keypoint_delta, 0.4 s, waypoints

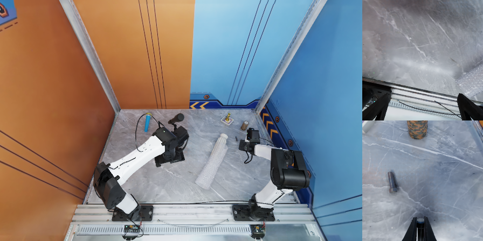R 425 870 518, 21 80 56, 95 -4 -30, 12. L -59 718 334, -2 100 8, 97 0 26, 92. Camera 909, 0 76 65, 100 0 0

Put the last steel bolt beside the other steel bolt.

R487525520494490510472492521 L500500500500500500500500500
